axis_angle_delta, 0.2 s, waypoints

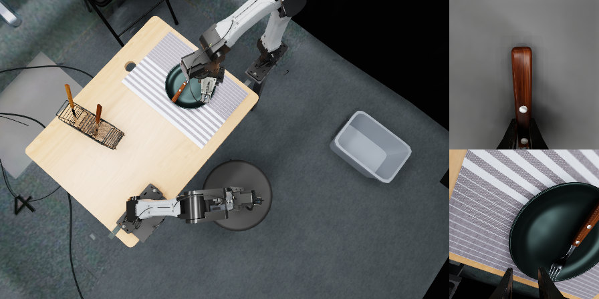R 98 -138 748, 5 11 -99, 85 52 10, 28. L -288 121 446, -22 -16 -96, -57 82 -1, 14. Camera -208 137 1712, 10 -12 -99, -77 -64 0

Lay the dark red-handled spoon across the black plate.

right position: 0.0 0.0 0.1; rotation: 0.92 -0.19 -0.34 0.3; gripper: 2.8
left position: 0.0 0.1 1.5; rotation: 0.89 0.01 0.46 1.1; gripper: 0.0
